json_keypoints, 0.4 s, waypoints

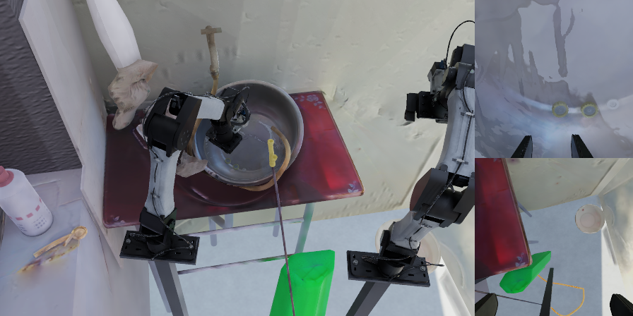R 278 -357 310, 46 1 -89, -1 -100 -2, 92. L 372 168 15, 23 -6 -97, -56 -83 -8, 33. Camera -525 43 1087, 62 6 -78, 10 -99 0
{"right": {"points": [223.1, -358.9, 416.9, 278.6, -301.2, 311.4, 277.5, -413.3, 309.1]}, "left": {"points": [344.6, 175.8, 131.3, 357.2, 146.5, 12.6, 386.7, 190.4, 16.8]}}

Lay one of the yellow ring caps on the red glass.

{"left": {"points": [341.1, 162.9, 72.1, 354.1, 143.1, -48.3, 382.3, 185.7, -41.2]}}
